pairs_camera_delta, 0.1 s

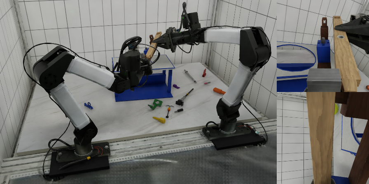R 79 -233 1179, -92 9 39, 30 79 53, 12. L 22 -135 1089, 24 -48 84, 93 -13 -35, 24. Camera 685, 0 -87 -49

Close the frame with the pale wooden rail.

R: position x=+0 y=-3 z=+1 rotation rx=-0.3 ry=+1.0 rz=+0.8 grip=-12 | L: position x=+10 y=+7 z=+0 rotation rx=-0.4 ry=+1.9 rz=+2.8 grip=-24
